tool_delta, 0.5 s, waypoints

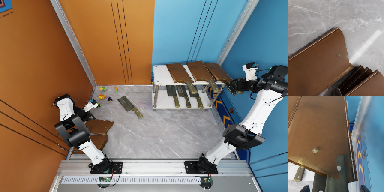R 548 498 516, -6 58 81, 100 0 7, 59. L -367 744 416, 48 87 12, 70 -29 -65, 0. Camera 891, -1 77 64, 100 1 0

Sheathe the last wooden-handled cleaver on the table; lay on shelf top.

R487481453505496505501 L500500500500500500500
